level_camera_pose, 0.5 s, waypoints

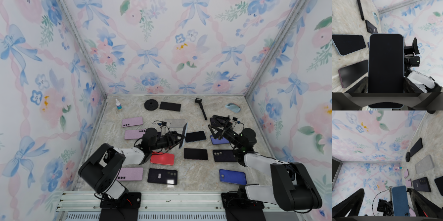R 252 669 458, -68 -2 73, -1 100 1, 91. L 78 724 383, 95 17 28, 22 -96 -16, 69. Camera 885, 0 78 63, 100 0 0
R563667365432498573499600501091 L520681346595517528522404484069

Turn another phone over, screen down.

R538669355413500550499600500092 L516669355587500550500400500028
